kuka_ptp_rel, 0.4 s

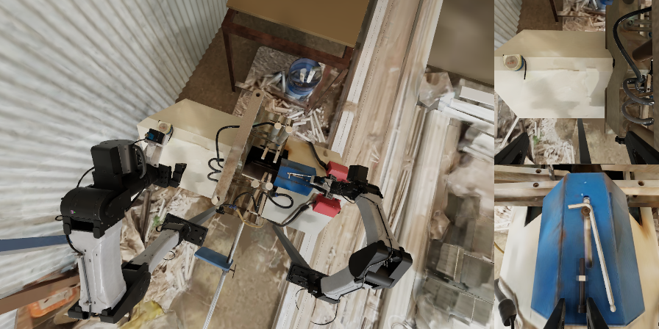R joints 2 131 93 -54 -40 -90, 411 -183 12, -5 64 -76, 100 4 -3, 21. L joints 13 76 97 -83 6 10, 276 358 303, 48 1 -88, 3 -100 0, 95. Camera 287 102 834, 12 5 -99, 35 -94 0

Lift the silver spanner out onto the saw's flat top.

R: PTP_REL {A1 3.67, A2 -3.94, A3 2.35, A4 -3.81, A5 1.47, A6 3.85}
R: GRIP(21.2)
